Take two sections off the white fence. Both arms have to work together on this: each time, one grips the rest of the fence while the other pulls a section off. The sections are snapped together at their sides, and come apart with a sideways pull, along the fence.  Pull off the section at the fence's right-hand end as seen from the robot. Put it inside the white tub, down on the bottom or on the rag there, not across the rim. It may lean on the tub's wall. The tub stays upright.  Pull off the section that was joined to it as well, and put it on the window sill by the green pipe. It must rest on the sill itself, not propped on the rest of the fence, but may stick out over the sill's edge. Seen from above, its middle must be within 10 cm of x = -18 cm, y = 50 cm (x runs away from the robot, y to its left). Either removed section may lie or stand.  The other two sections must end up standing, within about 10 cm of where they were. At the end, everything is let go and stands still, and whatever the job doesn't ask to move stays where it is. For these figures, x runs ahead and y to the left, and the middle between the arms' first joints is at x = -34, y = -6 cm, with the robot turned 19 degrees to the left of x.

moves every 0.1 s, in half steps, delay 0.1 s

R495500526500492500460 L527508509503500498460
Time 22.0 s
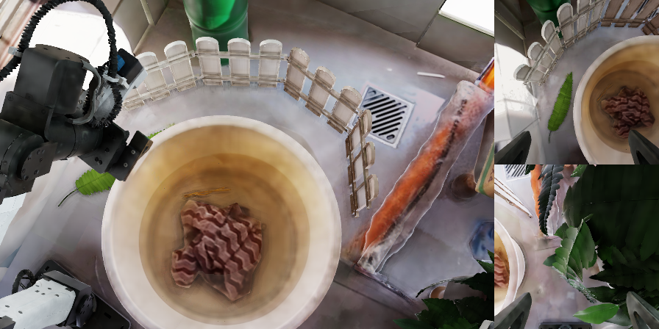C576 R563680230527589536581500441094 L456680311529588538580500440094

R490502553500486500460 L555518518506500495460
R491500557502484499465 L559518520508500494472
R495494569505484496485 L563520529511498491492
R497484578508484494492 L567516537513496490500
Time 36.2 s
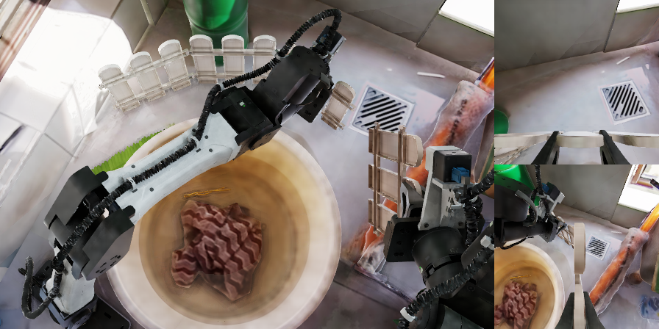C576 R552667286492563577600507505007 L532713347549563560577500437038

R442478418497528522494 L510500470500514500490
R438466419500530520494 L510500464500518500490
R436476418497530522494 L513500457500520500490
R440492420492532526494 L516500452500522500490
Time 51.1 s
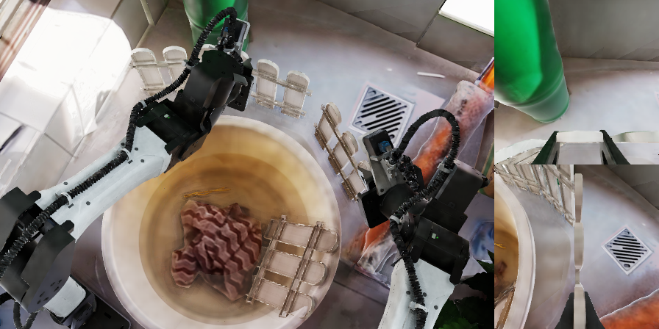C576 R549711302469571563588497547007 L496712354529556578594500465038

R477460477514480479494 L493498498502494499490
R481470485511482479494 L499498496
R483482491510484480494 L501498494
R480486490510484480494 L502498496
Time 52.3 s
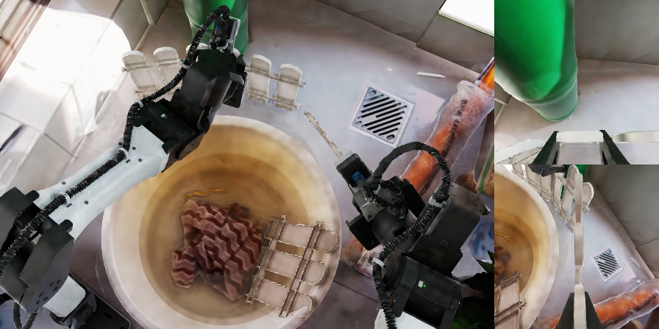C576 R543695295473565571578471556007 L493712355525555580595500470038

R497500502503494490494
R501504507501494492494
R501506507499496493494
R501506507499496493494
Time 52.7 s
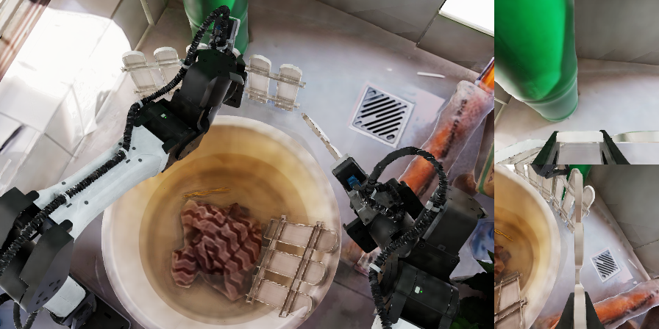C576 R542693295474565571576469557007 L493712355525555580595500470038

R501506507499496493494
R501506507501496494494
R502506506
R502504506
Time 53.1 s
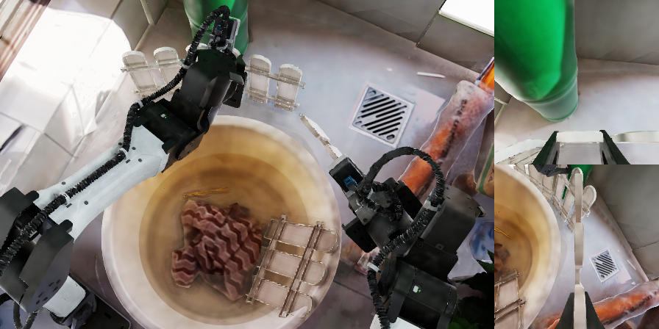C576 R542694295474565571575467558007 L493712355525555580595500470038

R504504505
R502504506
R502504506
R502504506
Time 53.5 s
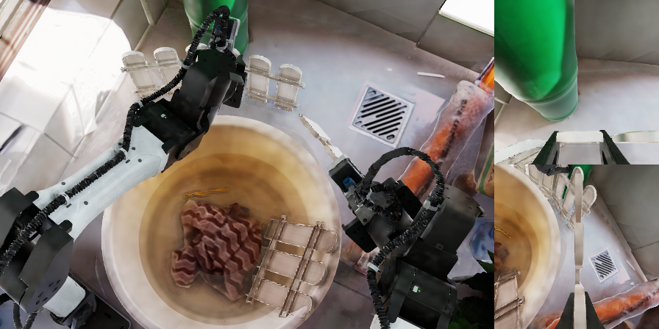C576 R542694295474565571574466558007 L493712355525555580595500470038

R502504503
R502504503
hold
hold
hold
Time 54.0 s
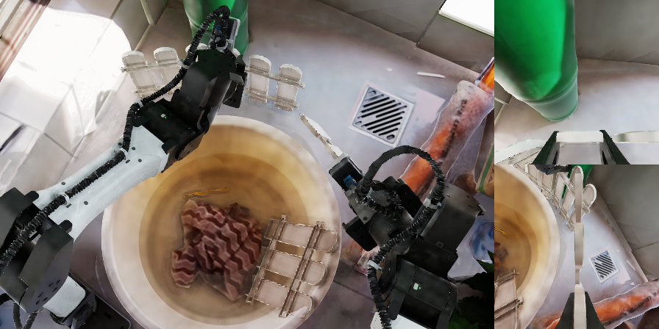C576 R542694295474566571574466558007 L493712355525555580595500470038

hold
hold
L497482490500500500514
L494464479500500500510
R480492500505496494494 L488440469502498499507
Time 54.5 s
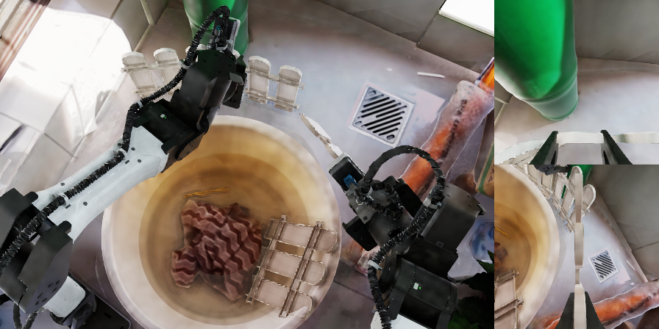C576 R542694295474566571574466558007 L493712354525556579595501469044

R460486501512492486494 L482424463
R457486500511492484494 L482438473
R445480492516490478494 L468440479500492500500
R444466490522488473494 L460440481498490501500
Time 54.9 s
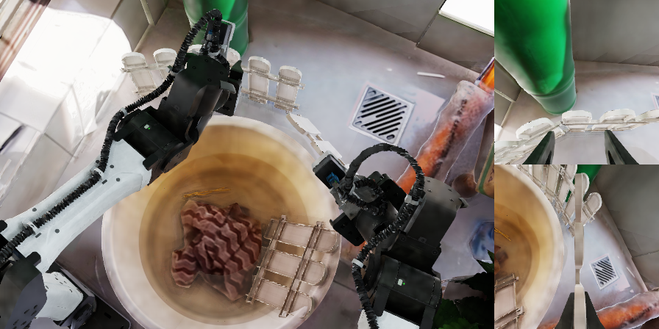C576 R538695297474565571571463560007 L491703348527555579594500467048

R446462489524488472494 L457442483498488501500
R443458491527488469494 L449430484500486500500
R444460493528488468494 L443428486502486499500
R448468492525490470494 L443436486500486500500
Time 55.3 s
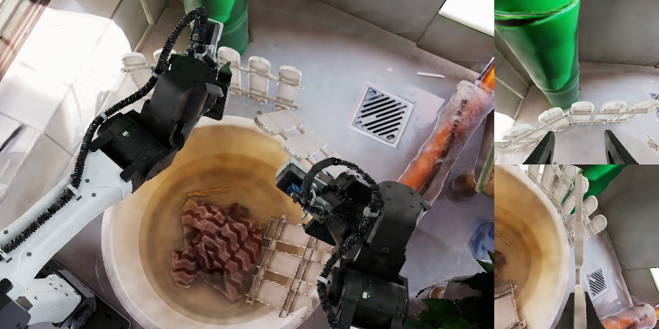C576 R528691298475561575561450561007 L487694343527555579595501467048

R448464495527488469494 L436436486500484500500
R448462495528490468494 L433434486498484501500
R452464494527490469494 L436440489498484501500
R450462494528490468494 L433438486498484501500
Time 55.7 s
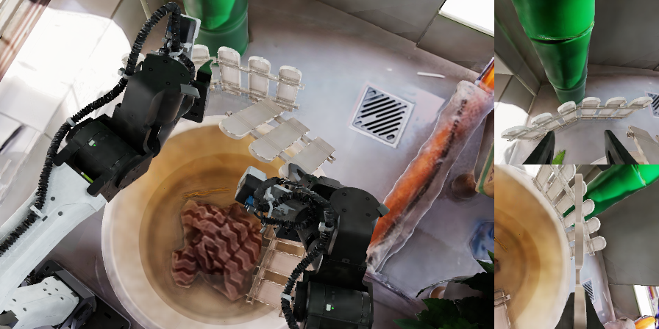C576 R516688298475556579546435560007 L479682338525555580595501470048

R451460495530490467494 L431440483497484500500
R455464494527492469494 L435446482497484500500
R449464496528492468494 L434444480497484500500
R448464498531492468494 L432444477497484500500
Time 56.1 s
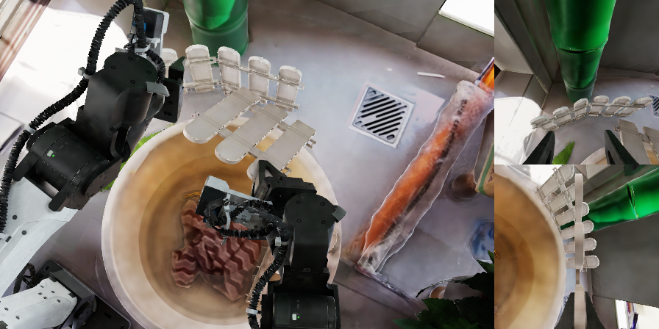C576 R505684299475550583530423556007 L471672335521554581597500474048

R449468496530492470494 L434450480497486500500
R444470500530492470494 L433452476497486500500
R441470505532492470494 L435452475496488501500
R442474507531494471494 L439456476496490501500
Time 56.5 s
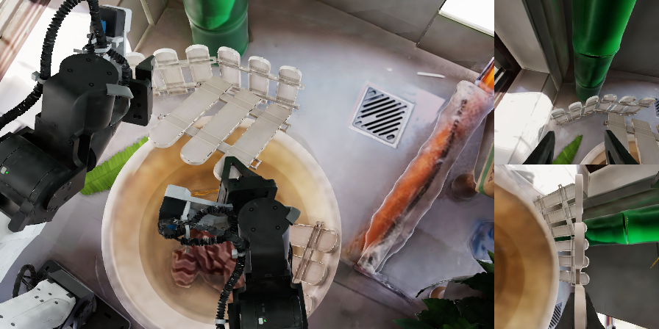C576 R494683299473546585516416551007 L462665331517554582598500479048

R440484514529494472494 L439456476496490501500
R440494521529496472494 L441462472496490501500
R435508527526496472494 L441462472496492501500
R457516523518500478494 L457474480496494501500
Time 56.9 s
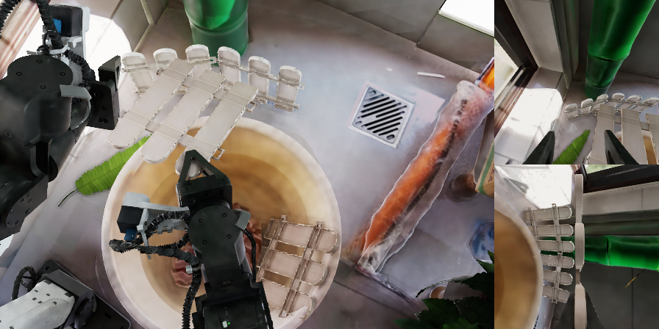C576 R479679301470536588499407538007 L452656326513554583599500484048

R457516523518500478494 L457474480496494501500
R453510524523500477494 L457474480496494501500
R437508526526496475494 L447468478496492501500
R447506520520496480494 L459474483497494500500
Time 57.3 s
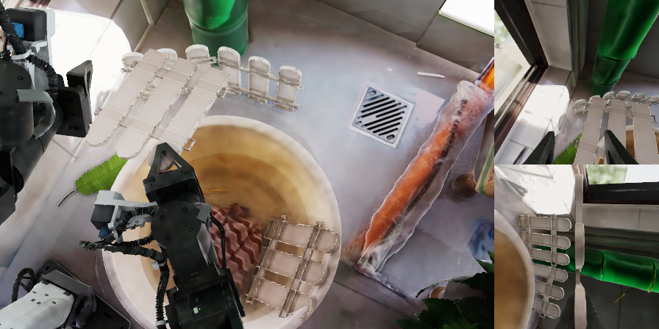C576 R468682304469533589487406531007 L444650322510555583599501488048

R454500528519500483494 L466480486
R454488538523502484494 L471488489494498499500
R440484546526500485494 L470484490496496501500
R450482536523500490494 L478486494
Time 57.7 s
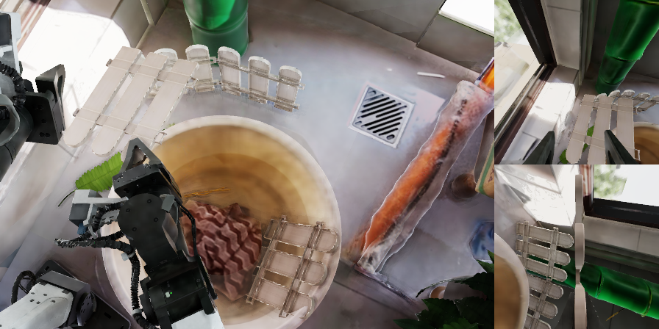C576 R458687308468532589476406525007 L438646318508555583600501490048

R456484541519502493494 L490494503
R458482550518504497494 L496504508
R448484560518504497494 L500504513
R460490546513506497494 L499502516
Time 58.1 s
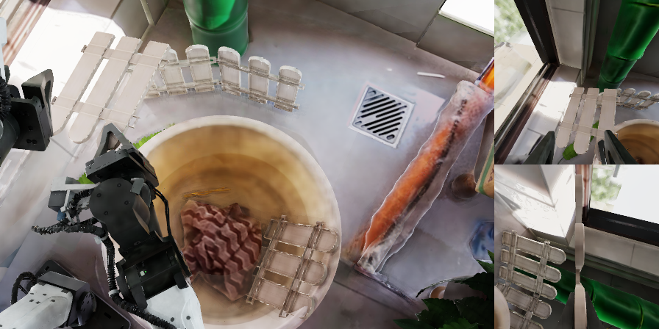C576 R449689313466529589471406520007 L436644316508555583600501490048

R460500546510506497494 L498502517
R464498551510508500494 L498500517
R463498557508508501494 L499502516
R468504547506508501494 L500502513
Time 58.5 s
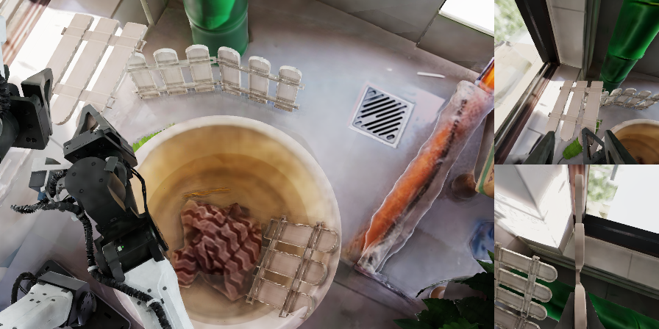C576 R439690323466526590469406516007 L436645317507556583600501491048

R482504529504506499494 L501500507
R487504523502506499494 L500498503
R490506520502506499494 L500496500
R488506524502506499494
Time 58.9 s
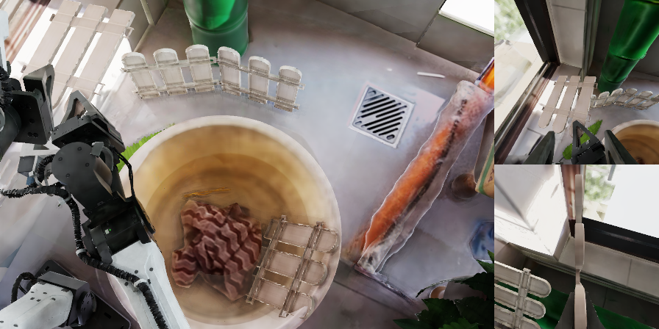C576 R434691328466524591470406514007 L436645318507556582600501491048

R489514519499506498494
R492516516498506497494
R493514513498506497494
R495512514498508497494
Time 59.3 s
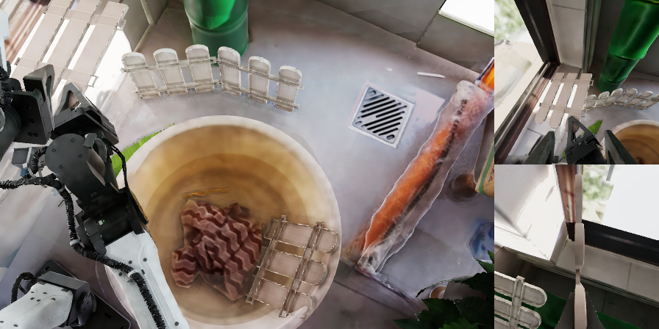C576 R432692331465523591470405513007 L436645318507556582600501491048

R494512515499508498494
R499512511499506498494
R501514507498506497494
R505512504498506497494
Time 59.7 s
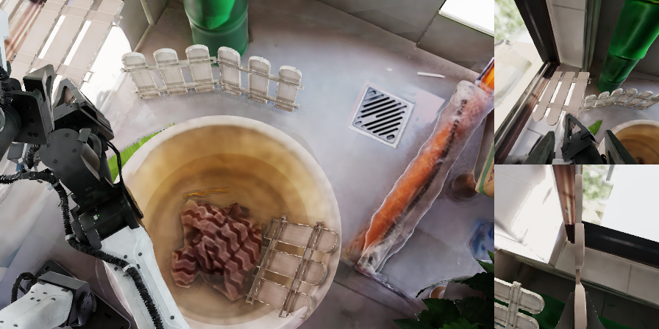C576 R430692333466523591470405513007 L436645318507556582600501491048

R505508504499506498494
R505506504499506498494
R505506504499506498494
R504506502
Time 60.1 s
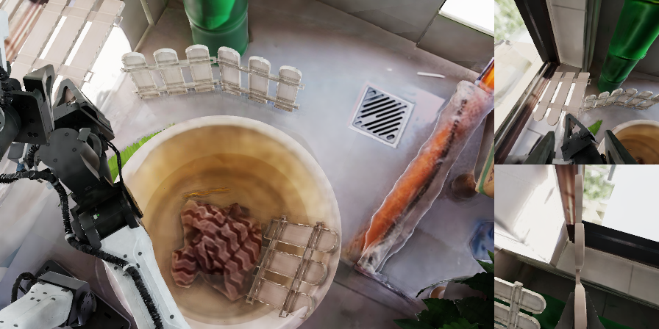C576 R430693333466524591470406513007 L436645318507556582600501491048

R503506500
R502504499
hold
hold
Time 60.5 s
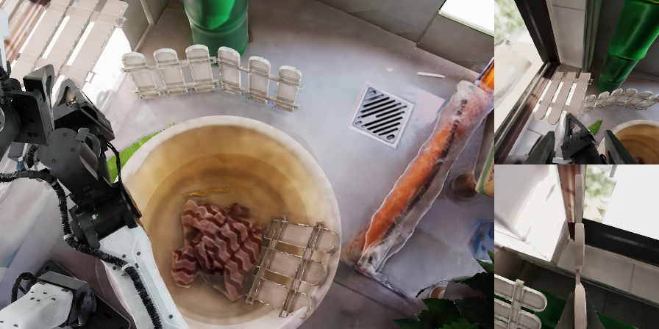C576 R431693333468524592470406514007 L436645318507556582600501491048

hold
hold
R491518505
R483532511
R482530509
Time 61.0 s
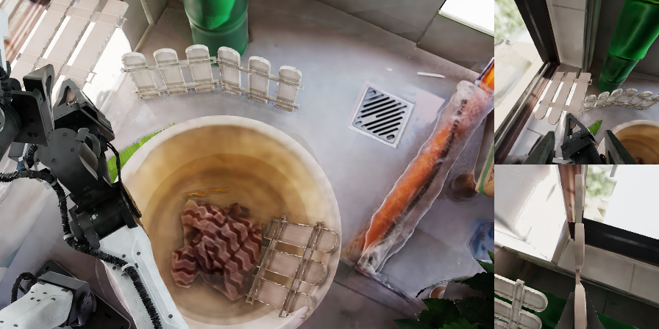C576 R430694333469525592469406515007 L436645318507556582600501491048

R482524509
R485506509505500504494
R486494511508502507494
R484492512508502507494
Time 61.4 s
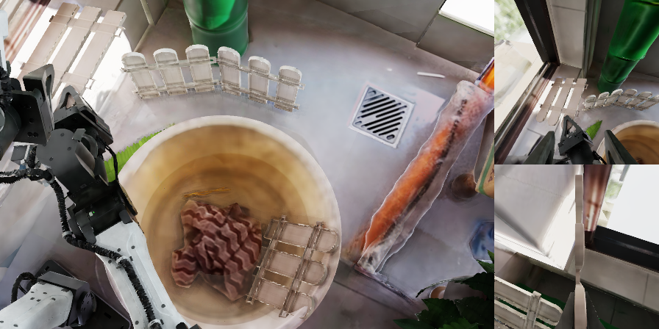C576 R428702334469528591467407518007 L436645318507556582600501491048

R486496511508500507494
R486498508506500505494
R489502509506500505494
R488504507504500505494
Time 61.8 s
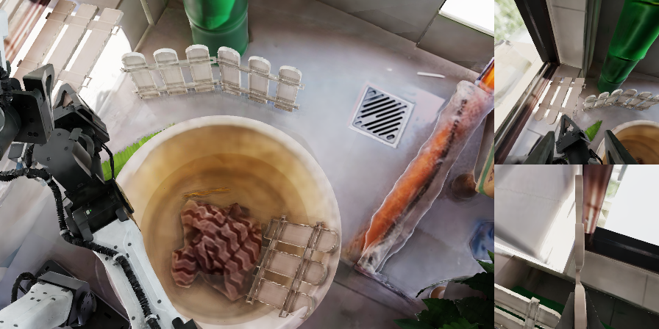C576 R426703335469526591468407516007 L436645318507556582600501491048

R488506507
R491504505
R494502502
R497502502
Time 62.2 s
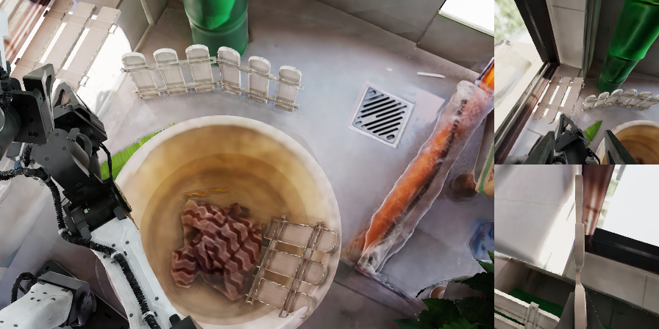C576 R425704336469525592468406515007 L436645318507556582600501491048

R496502501
R496502501
R497502502
hold
hold
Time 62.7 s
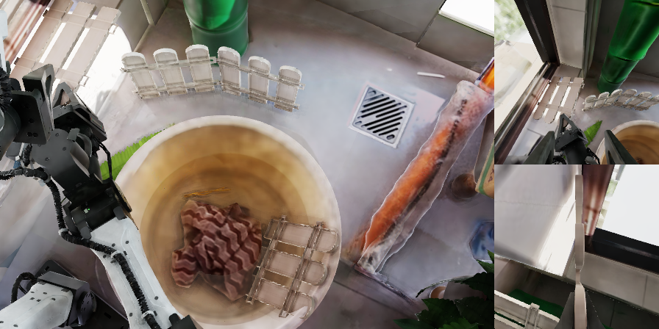C576 R425704336469525592469406515007 L436645318507556583600501491048

hold
hold
hold
R497504500498500501540
R497508500496500501540
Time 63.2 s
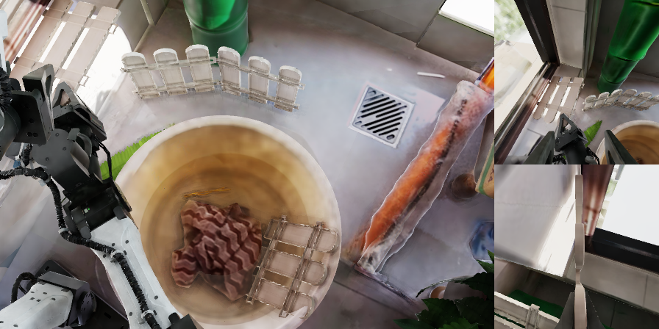C576 R425704336469525592470406515013 L436645318507556583600501491048

R497514500492498503540
R497518500488498504540
R497520500486498505540
R499524498484500505524
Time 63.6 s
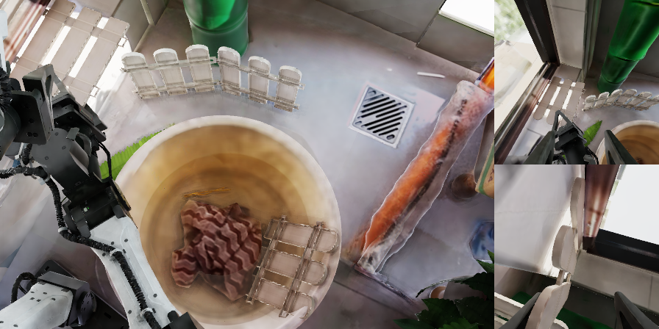C576 R424706337469526591472406517079 L436645318507556583600501491048

R498526497482498503508
R499528496484498502500
R492522476488498501500
R484518457490498500500
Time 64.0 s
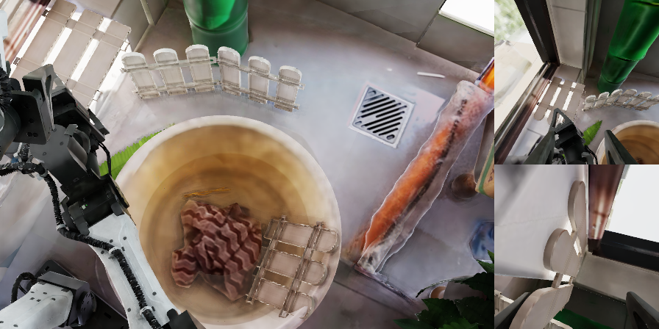C576 R424708337469529590474406522093 L436645318507556583600501491048

R475516436492496499500
R472494421
R488442423
R506412432
